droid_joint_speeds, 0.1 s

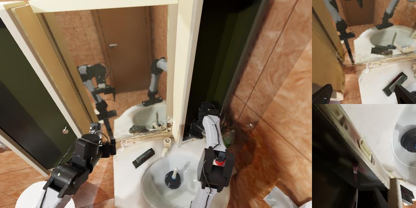R joints -13 108 100 -71 -13 95, 398 -278 165, 23 19 -95, -94 30 -16, 24. L joints -23 53 67 -48 -19 -13, 280 176 316, 84 1 -54, 0 -100 -1, 92. Camera -69 -60 895, 71 -1 -71, -3 -100 -1

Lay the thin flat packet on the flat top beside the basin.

[0.01, 0.25, 0.37, -0.18, -0.02, 0.10, 0.75, 0.00, 0.00, 0.00, 0.00, 0.00, 0.00, 0.00]
